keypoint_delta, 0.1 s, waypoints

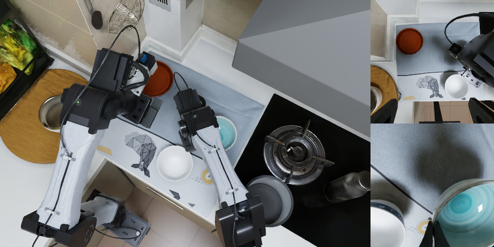R 48 965 299, 12 98 14, 93 -16 34, 4. L -108 740 329, 26 88 41, 86 -2 -52, 92. Camera 1055, 0 94 34, 100 0 0

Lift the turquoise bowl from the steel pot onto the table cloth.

R501541499505501494497503491 L500500500
